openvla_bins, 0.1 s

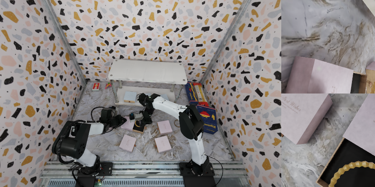R 4 220 841, -37 80 48, -27 -59 77, 7. L -115 199 901, 65 3 76, 66 -52 -54, 4. Camera 870, 2 -64 -77

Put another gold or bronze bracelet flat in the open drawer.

127 131 129 125 128 127 0 128 128 128 128 128 128 12
